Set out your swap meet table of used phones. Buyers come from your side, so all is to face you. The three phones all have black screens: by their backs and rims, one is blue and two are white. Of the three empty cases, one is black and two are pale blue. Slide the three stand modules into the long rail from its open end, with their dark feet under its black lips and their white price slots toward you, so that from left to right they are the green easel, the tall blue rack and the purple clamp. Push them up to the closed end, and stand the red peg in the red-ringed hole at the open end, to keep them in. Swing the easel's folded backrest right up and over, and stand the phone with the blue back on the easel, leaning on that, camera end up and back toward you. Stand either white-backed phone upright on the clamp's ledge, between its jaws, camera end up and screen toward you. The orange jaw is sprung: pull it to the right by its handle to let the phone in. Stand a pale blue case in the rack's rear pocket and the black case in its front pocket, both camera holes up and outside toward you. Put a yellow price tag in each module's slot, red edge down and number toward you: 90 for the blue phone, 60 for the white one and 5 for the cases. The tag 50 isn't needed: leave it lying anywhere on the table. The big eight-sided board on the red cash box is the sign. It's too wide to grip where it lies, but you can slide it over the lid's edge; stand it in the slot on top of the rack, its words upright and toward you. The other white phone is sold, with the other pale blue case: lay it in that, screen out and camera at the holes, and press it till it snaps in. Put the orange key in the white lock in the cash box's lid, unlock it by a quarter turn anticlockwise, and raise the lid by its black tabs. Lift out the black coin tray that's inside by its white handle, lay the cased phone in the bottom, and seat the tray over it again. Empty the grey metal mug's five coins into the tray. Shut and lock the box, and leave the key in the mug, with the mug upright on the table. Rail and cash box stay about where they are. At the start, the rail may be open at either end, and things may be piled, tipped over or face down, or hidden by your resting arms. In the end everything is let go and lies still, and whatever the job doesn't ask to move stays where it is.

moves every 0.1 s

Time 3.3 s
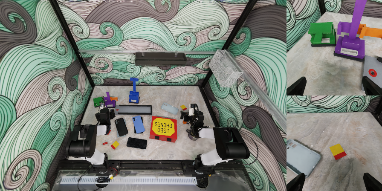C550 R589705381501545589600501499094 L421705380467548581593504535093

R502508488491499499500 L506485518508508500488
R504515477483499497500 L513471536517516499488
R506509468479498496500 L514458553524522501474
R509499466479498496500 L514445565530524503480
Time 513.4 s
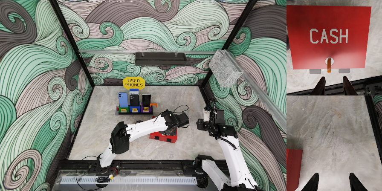C550 R597682343508582556599500486049 L537688330508597524598497482031

R500498502 L492505500502500506500
L493503501502500505500
L495501502502500503500
L497500502
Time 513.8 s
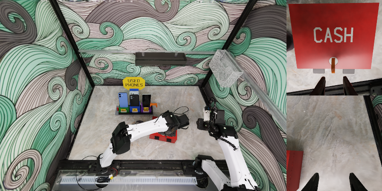C550 R597681343508582557599500486049 L535689330503597525598502481031

hold
hold
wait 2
L504507503500500497500
L507513506500501495500
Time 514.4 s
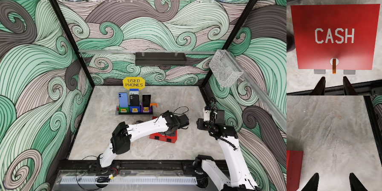C550 R597681343508582557599500486049 L535690330503597526598502482031

L506513506500501495500
L505513505500501496500
L504510504500501496500
L501510504499501497500
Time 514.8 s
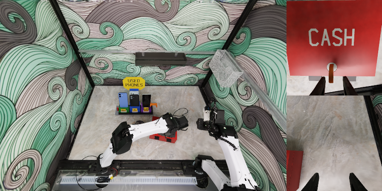C550 R597682343508582557599500486049 L536695331504596526598501481031

L499509503
L499507503
L498506501499501498500
L498506501
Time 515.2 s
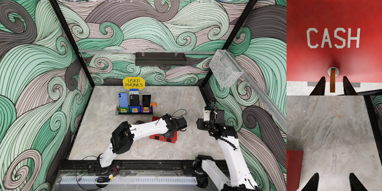C550 R597682343508582557599500486049 L536699331503597526598502481031

L497505501499501499500
L498502501
L499499501
L499499501
L498499501
L498499501
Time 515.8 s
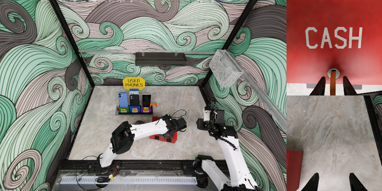C550 R597682343508582557599500486049 L535700331503597526598502481031

L498499501
L499497501
L500495500
L501494499
